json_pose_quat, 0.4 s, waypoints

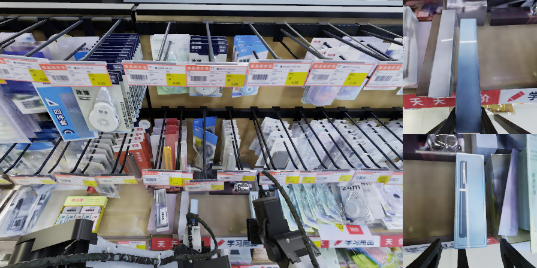R 192 -238 69, 56 -17 -81, -9 -99 14, 70. L 156 -10 61, 74 -4 -67, -7 -100 -2, 25. Camera -94 -14 749, 72 -5 -69, -5 -100 1
{"right": {"position": [0.192, -0.238, 0.069], "rotation": [0.082, 0.951, -0.021, 0.296], "gripper": 0.070}, "left": {"position": [0.156, -0.010, 0.061], "rotation": [0.007, 0.914, -0.038, 0.405], "gripper": 0.025}}

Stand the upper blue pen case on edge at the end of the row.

{"right": {"position": [0.212, -0.236, 0.063], "rotation": [0.067, 0.953, -0.018, 0.295]}, "left": {"position": [0.157, 0.003, 0.040], "rotation": [0.014, 0.918, -0.036, 0.394], "gripper": 0.014}}
